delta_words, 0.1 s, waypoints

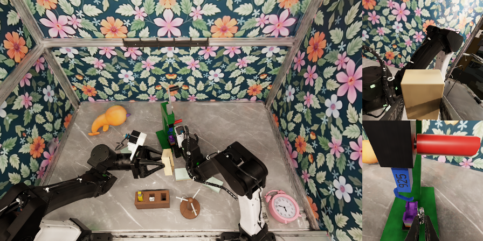R -23 794 546, -38 31 87, 91 -3 41, 7. L -68 600 323, 99 -12 -4, -8 -37 -93, 46. Camera 885, -1 77 64, 100 1 0

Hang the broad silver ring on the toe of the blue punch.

R left 2 up 11 away 12 tipaway 2 cw 2 tipleft 2 close 7 L right 0 cw 1 close 3
